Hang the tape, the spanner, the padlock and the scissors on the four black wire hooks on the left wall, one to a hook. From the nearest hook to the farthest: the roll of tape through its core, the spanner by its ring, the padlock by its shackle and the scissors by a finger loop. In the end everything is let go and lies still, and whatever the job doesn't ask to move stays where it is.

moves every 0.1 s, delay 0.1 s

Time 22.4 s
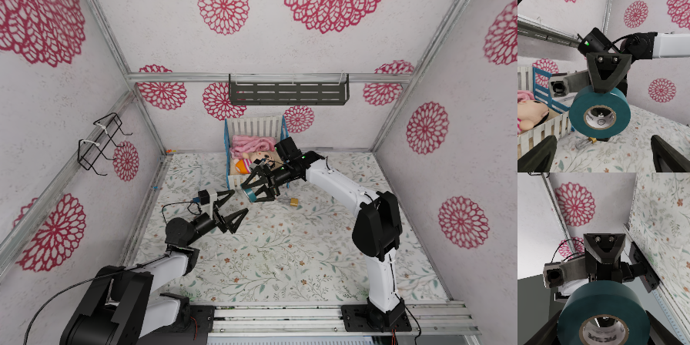C550 R489637343411521458525597494070 L484641337580482557554480418092

L503495507502498498500
L503497508502498498500
L503498509501497499500
L503496507501497499500
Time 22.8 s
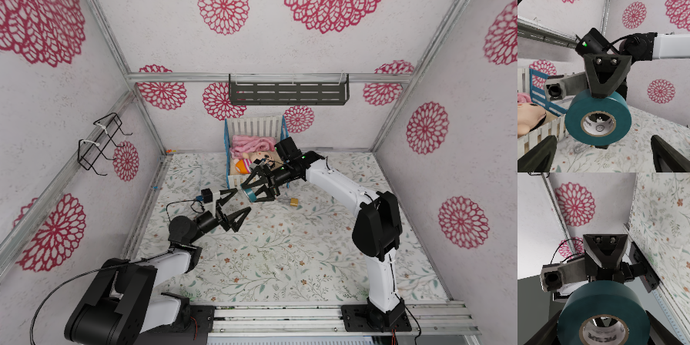C550 R489637343411521458525597494070 L486641339581481556553480417092

L503494507502497499500
L503497508501497499500
L502499508501497499500
L502499508501497499500
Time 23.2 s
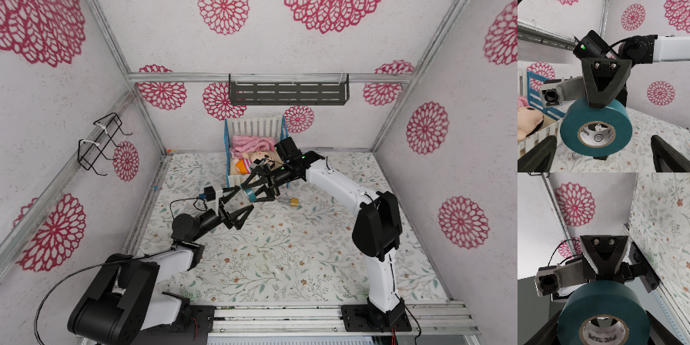C550 R489637343411521458525597494070 L488639339581479556552481417092

L503498508501497499500
L503496508501497500500
L503496508501497500500
L503498508500497500500
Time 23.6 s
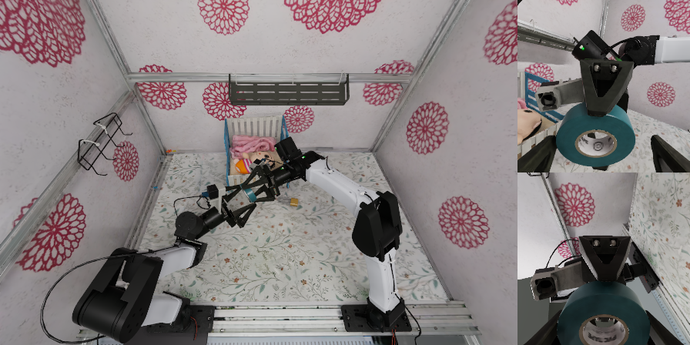C550 R489637343411521459525597494070 L490639341581478555552481417092

L503502508499497501500
L502504508499496501500
L501505508499496501500
L500505507499496501500
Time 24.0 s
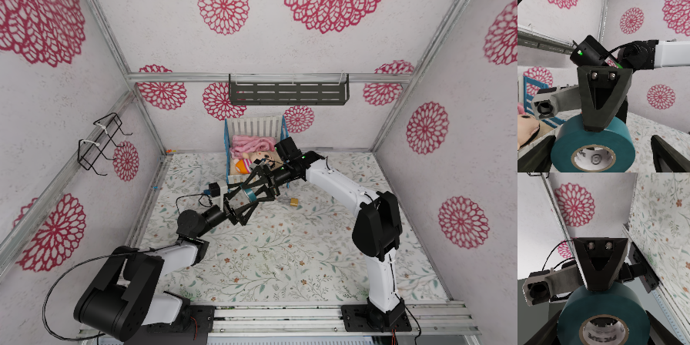C550 R489637343411521459525597494070 L492637342580477555552481416092

L498505506499497501500
L497503505499497501500
L497503505499497501500
L497503505499497501500
L497503505500497501500
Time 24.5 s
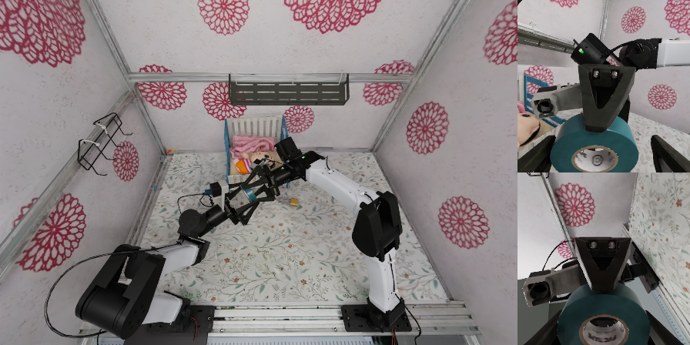C550 R489637343411521459525597494070 L492638343580478556552481417092

L498502503
L499501502
hold
hold
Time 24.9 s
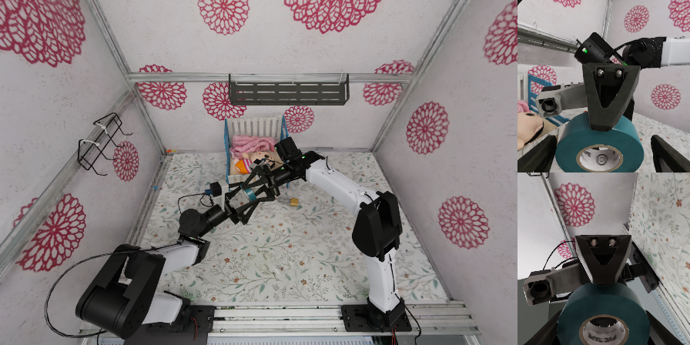C550 R489637343411521459525597494070 L492638343579478557554481418092

hold
hold
L500500500500500500460
L500500500500500500460
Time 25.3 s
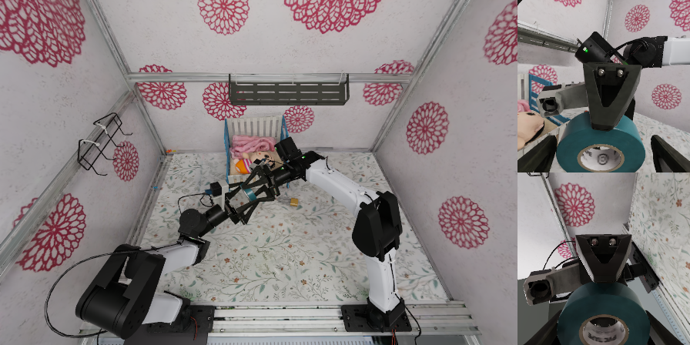C550 R489637343411521459525597494070 L492638344579478557554481418092

L501500499500501500460
L501500498500501500460
L501500498500501500460
L501500498500501500460
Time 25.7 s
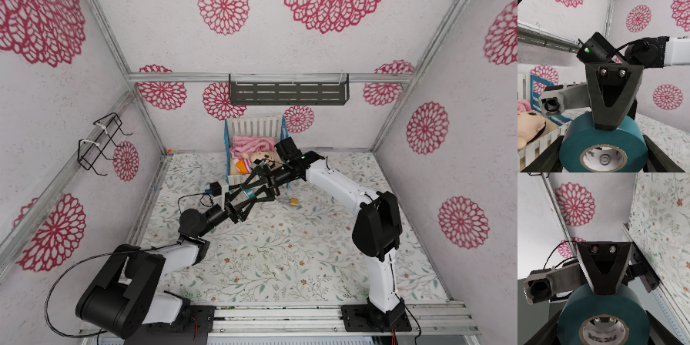C550 R489637343411521458525597494070 L491638344578478558555481419071

hold
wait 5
R500501500500500499522
R500500500500500499522
R500500500500500499520
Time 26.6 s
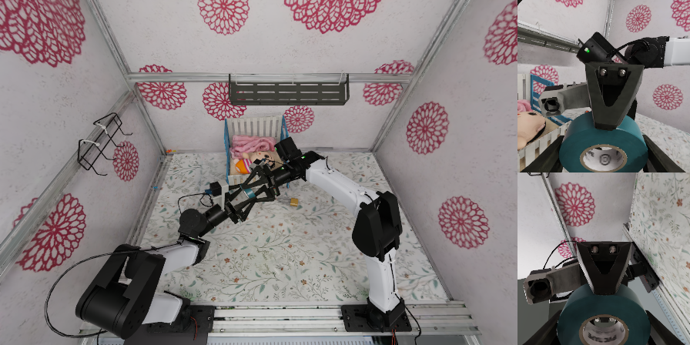C550 R489637343411521459525597494081 L491638344578478558555481419071

hold
hold
hold
R501500502
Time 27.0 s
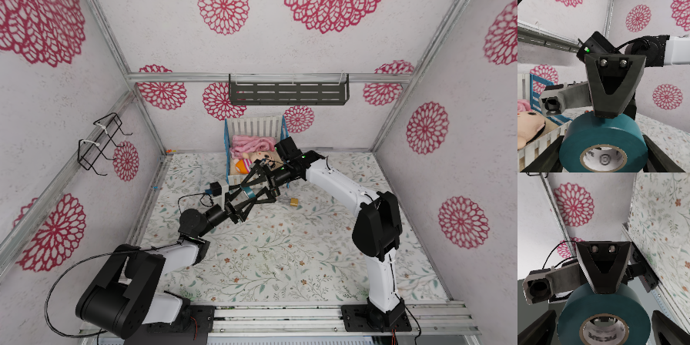C550 R489637343412522459526596495091 L492639344579478558555481419071

R503501503
R508501504 L497500499
R511502505 L494500497
R518504509500501499500 L489500496500497500490
